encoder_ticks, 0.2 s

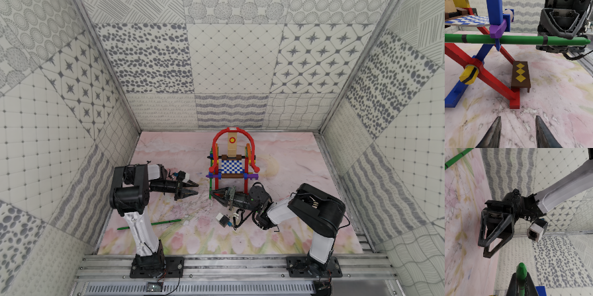R joints 51 106 35 72 -24 -90, 241 90 151, 27 96 -1, 2 0 100, 8. L joints 6 114 61 -59 74 112, 292 175 89, 0 -97 -23, -100 0 3, 37. Camera -118 57 881, 64 -1 -77, 0 -100 0
2623,3259,2441,2871,1770,1028,8,2114,3347,2738,1373,2895,3319,37

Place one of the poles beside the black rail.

2611,3264,2451,2863,1751,1030,0,2114,3347,2738,1373,2895,3319,38
